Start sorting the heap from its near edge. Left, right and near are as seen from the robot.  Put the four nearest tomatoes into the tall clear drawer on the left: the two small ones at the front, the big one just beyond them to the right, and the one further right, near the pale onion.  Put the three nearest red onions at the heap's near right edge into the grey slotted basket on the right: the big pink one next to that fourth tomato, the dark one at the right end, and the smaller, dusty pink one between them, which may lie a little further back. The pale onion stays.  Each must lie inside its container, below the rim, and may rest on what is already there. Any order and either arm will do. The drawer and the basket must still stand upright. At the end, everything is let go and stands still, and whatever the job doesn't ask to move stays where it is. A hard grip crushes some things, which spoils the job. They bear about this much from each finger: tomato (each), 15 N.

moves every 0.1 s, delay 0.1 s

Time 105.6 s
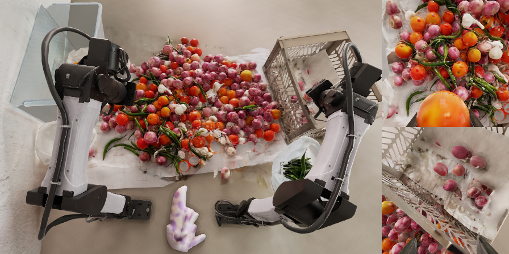C570 R612647335533577555567522429057 L447639331503592540600501492040

L469492507503493503500
L469494507502493504500
L466494509502493504500
L458493511503491504500
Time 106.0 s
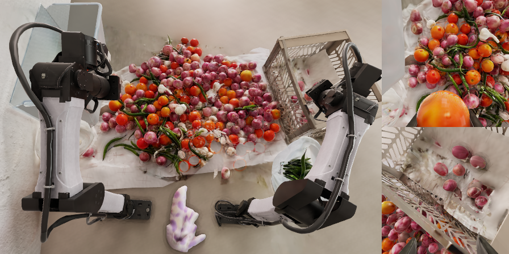C570 R612647335533577555567522429057 L436633333498589546600502502040

L468500510500494504500
L468502511500494504500
L465501512500494504500
L457500513501492504500
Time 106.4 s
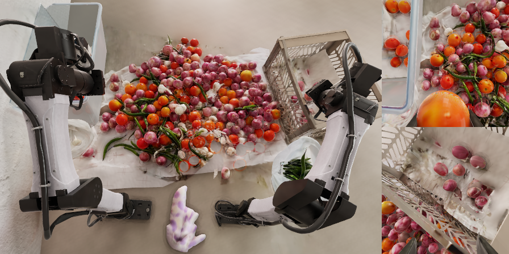C570 R612647335533577555567522429057 L425630335492587549599504511040

L467502511500494504500
L467506512499495504500
L463508513498496505500
L455509514498494505500
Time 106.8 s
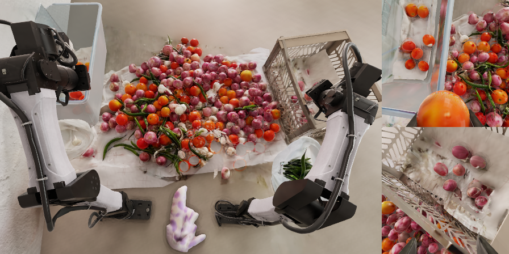C570 R612647335533577555567522429057 L413628337485585550598506518040

L467510511497496504500
L469516511495498504500
L466520512493499505500
L459525513492498506500
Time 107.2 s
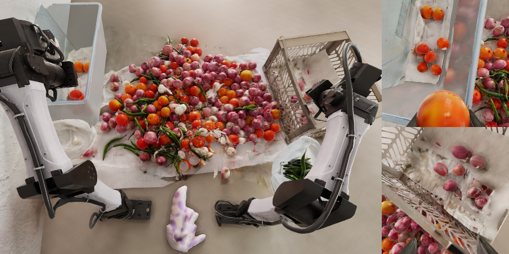C570 R612647335533577555567522429057 L402630340480585549597509523040

L469523511492499505500
L473527510490501505500
L473530510489502505500
L468538509486503506500
